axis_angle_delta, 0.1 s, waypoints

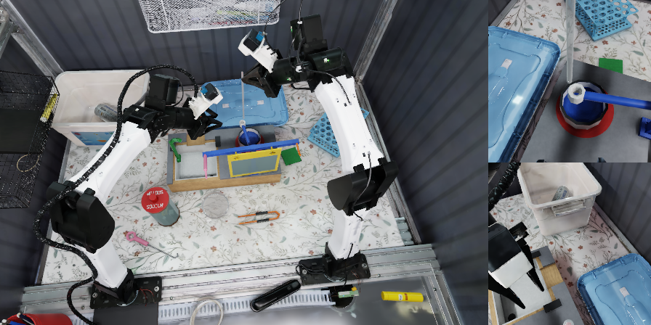R 438 -95 368, 37 79 -49, 90 -43 0, 4. L 414 -1 236, 28 -76 -59, -94 -34 0, 30. Camera -91 -49 923, 46 -3 -89, -10 -99 -2

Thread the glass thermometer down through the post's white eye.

right position: -0.8 1.1 0.7; rotation: -0.81 0.48 -0.33 2.2; gripper: 0.0
left position: 0.0 0.0 0.0; rotation: -0.76 0.39 0.52 0.2; gripper: 3.0
